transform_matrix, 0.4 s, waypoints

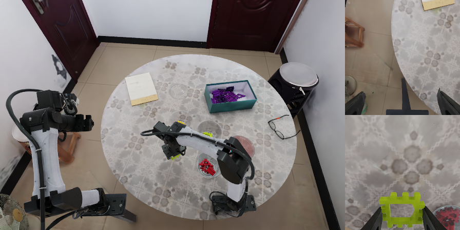R 222 -33 102, 7 2 -100, 46 -89 2, 50. L 271 356 319, 47 -1 -88, 2 -100 3, 92. Camera -136 -34 980, 56 0 -83, -2 -100 -2
right matrix: 0.886 0.458 0.074 0.222 0.458 -0.889 0.017 -0.033 0.074 0.019 -0.997 0.102; gripper: 0.050
left matrix: 0.881 0.025 0.473 0.271 0.035 -0.999 -0.014 0.356 0.472 0.029 -0.881 0.319; gripper: 0.092

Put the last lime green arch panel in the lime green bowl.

right matrix: 0.853 0.513 0.099 0.300 0.510 -0.858 0.059 -0.140 0.115 0.000 -0.993 0.154; gripper: 0.037
left matrix: 0.880 0.025 0.474 0.271 0.036 -0.999 -0.013 0.356 0.473 0.029 -0.880 0.319
